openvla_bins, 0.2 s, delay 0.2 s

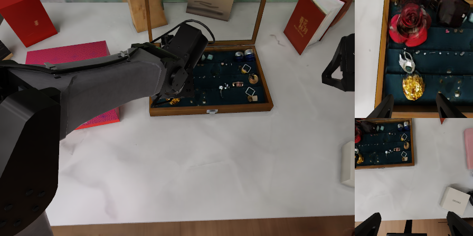R 272 -64 327, 0 6 100, 100 0 0, 92. L -14 -84 602, 0 -4 100, 100 -10 0, 60. Camera 559, 0 -49 -87

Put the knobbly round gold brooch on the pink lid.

128 128 128 128 128 128 255 128 130 131 126 127 128 167
